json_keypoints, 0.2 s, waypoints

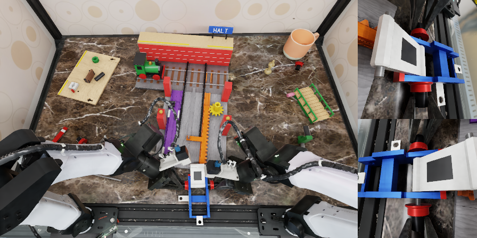R 103 -100 23, -19 60 -77, 98 4 -21, 16. L 102 26 23, -36 -72 -59, -83 -3 55, 15. Camera -3 5 702, 43 3 -90, 1 -100 -3
{"right": {"points": [126.8, -172.5, 115.8, 85.9, -101.0, 26.7, 121.1, -99.3, 19.1]}, "left": {"points": [145.3, 112.3, 94.1, 86.8, 25.5, 32.8, 116.3, 26.6, 13.3]}}

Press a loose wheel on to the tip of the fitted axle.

{"right": {"points": [126.8, -172.9, 117.3, 94.6, -99.5, 27.5, 114.1, -98.3, 23.7]}, "left": {"points": [146.6, 108.8, 95.1, 94.9, 21.8, 29.7, 111.9, 22.3, 18.7]}}
